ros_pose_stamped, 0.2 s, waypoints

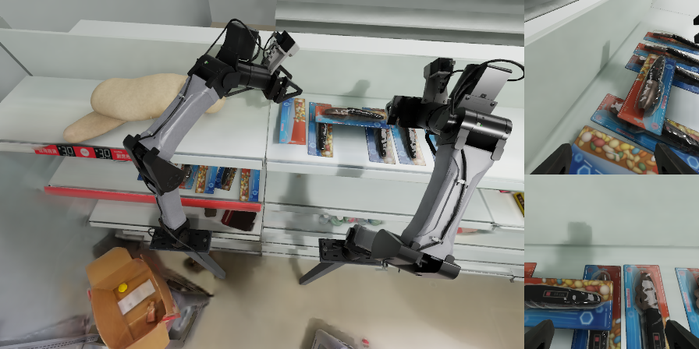R 277 -346 422, 82 -1 -57, -2 -100 0, 92. L 353 -49 421, 33 -86 -39, -92 -39 8, 67. Camera -195 4 842, 51 3 -86, 7 -100 1
right_pose: {position: {x: 0.2772, y: -0.3460, z: 0.4218}, orientation: {x: 0.885, y: -0.008, z: 0.466, w: 0.002}}
right_gripper: {position: 0.0920}
left_pose: {position: {x: 0.3527, y: -0.0491, z: 0.4208}, orientation: {x: 0.707, y: -0.445, z: 0.440, w: 0.331}}
left_gripper: {position: 0.0672}

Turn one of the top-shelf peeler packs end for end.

left_pose: {position: {x: 0.3491, y: -0.0929, z: 0.4246}, orientation: {x: 0.654, y: -0.483, z: 0.455, w: 0.363}}
left_gripper: {position: 0.0658}
